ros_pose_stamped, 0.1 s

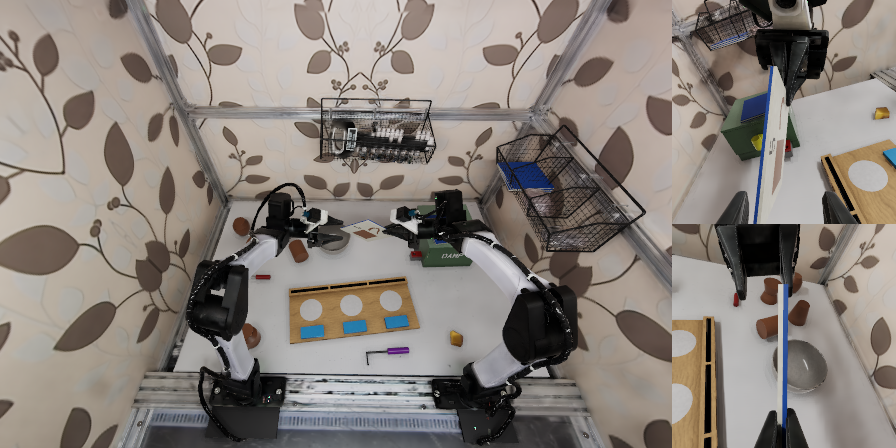R 377 -83 257, 26 89 -39, 95 -15 28, 5. L 378 59 254, 2 -99 -10, -96 1 -28, 44. Camera -124 55 898, 63 1 -77, 1 -100 -1
right_pose: {position: {x: 0.3774, y: -0.0835, z: 0.2572}, orientation: {x: -0.579, y: -0.598, z: -0.489, w: 0.260}}
right_gripper: {position: 0.0047}
left_pose: {position: {x: 0.3784, y: 0.0590, z: 0.2539}, orientation: {x: 0.451, y: -0.591, z: 0.540, w: 0.395}}
left_gripper: {position: 0.0439}

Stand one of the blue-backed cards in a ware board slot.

right_pose: {position: {x: 0.3673, y: -0.0817, z: 0.2424}, orientation: {x: -0.582, y: -0.601, z: -0.464, w: 0.291}}
right_gripper: {position: 0.0000}
left_pose: {position: {x: 0.3759, y: 0.0424, z: 0.2441}, orientation: {x: 0.440, y: -0.609, z: 0.501, w: 0.430}}
left_gripper: {position: 0.0446}
